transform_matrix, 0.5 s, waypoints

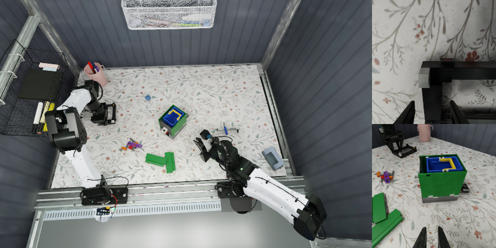R 195 -119 134, 68 64 -36, 69 -73 0, 14. L 379 346 30, -2 -1 -100, 100 6 -2, 41. Camera -146 -48 965, 46 -3 -89, -5 -100 0
right matrix: 0.260 0.687 0.679 0.195 0.248 -0.727 0.641 -0.119 0.933 0.002 -0.359 0.134; gripper: 0.014
left matrix: -0.062 0.998 -0.017 0.379 0.998 0.061 -0.009 0.346 -0.008 -0.017 -1.000 0.030; gripper: 0.041

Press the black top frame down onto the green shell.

right matrix: 0.260 0.687 0.678 0.195 0.248 -0.726 0.641 -0.119 0.933 0.001 -0.359 0.134
left matrix: -0.060 0.998 -0.011 0.379 0.998 0.060 -0.003 0.347 -0.003 -0.011 -1.000 0.023; gripper: 0.042
